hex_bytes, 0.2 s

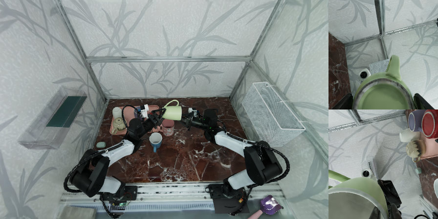R 77 641 475, -92 9 37, 0 97 -23, 10. L -5 602 478, 74 -13 65, 4 -97 -24, 69. Camera 889, 0 77 64, 100 0 0

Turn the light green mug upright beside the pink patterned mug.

800800800809807808FFF7FD7FF7FC806805812A50
